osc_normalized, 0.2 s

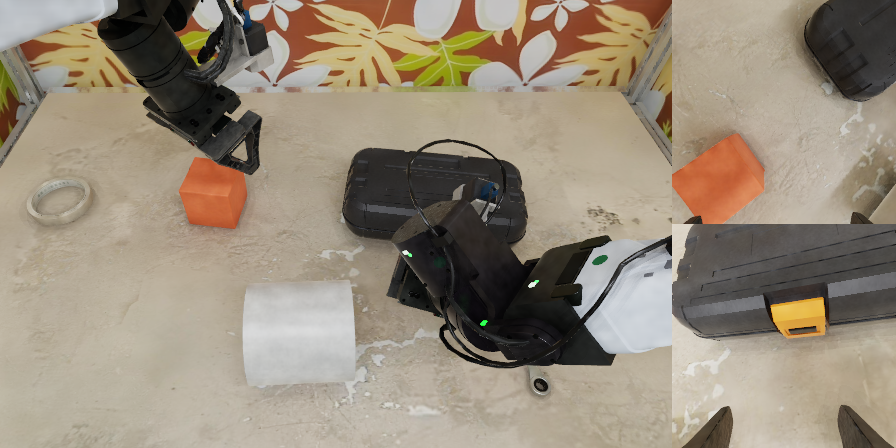R 288 -98 62, 74 7 -67, -15 -95 -26, 67. L 404 147 152, 17 -29 -94, -70 -71 9, 92. Camera -53 28 542, 65 -2 -76, -2 -100 1

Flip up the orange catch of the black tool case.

[0.009, 0.003, -0.036, -0.158, -0.063, -0.006, -0.44, 0.000, 0.000, 0.000, 0.000, 0.000, 0.000, -0.99]
